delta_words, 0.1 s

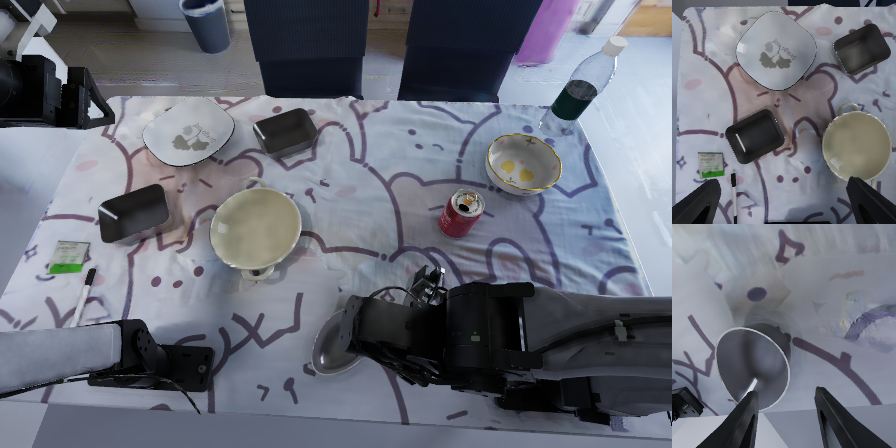R 51 533 74, -26 95 14, 83 30 -47, 44. L -348 309 323, 4 89 46, 100 -2 -5, 92. Camera 617, -2 89 46, 100 3 0

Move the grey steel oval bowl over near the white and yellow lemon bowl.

R left 5 down 6 away 1 tipaway 0 close 1
